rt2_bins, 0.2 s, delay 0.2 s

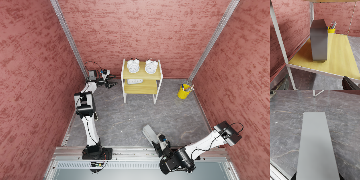R 72 -96 75, 74 51 -45, 55 -83 -5, 42. L 517 219 217, 24 -97 -6, -97 -24 0, 75. Camera -138 66 881, 64 -2 -77, 0 -100 2

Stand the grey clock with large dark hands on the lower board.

0 130 125 136 122 125 128 255 128 128 128 127 127 128 41
